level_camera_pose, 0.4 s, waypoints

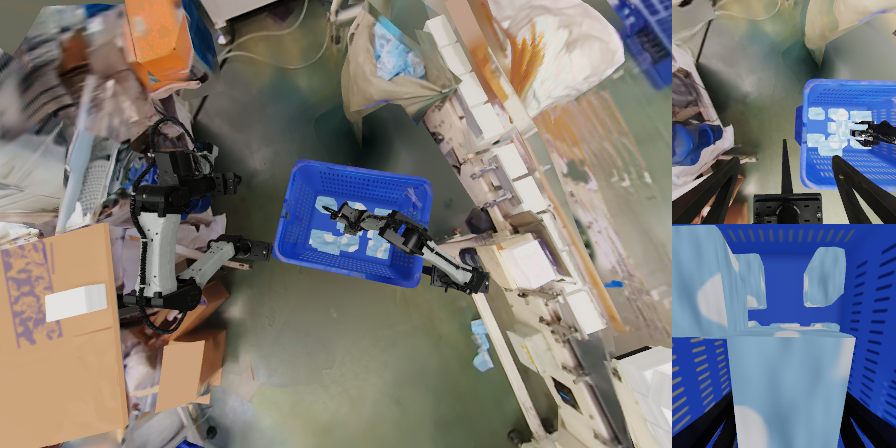R -4 1119 139, -25 97 6, 20 -1 98, 84. L -408 665 234, 8 87 49, 99 -1 -15, 93. Camera 1753, -6 99 12, 100 7 0
R499780285475597506520499598084 L398666309508587549599499485093

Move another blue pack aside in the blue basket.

R497778286476597506521499598094 L423681306524585546588501452094
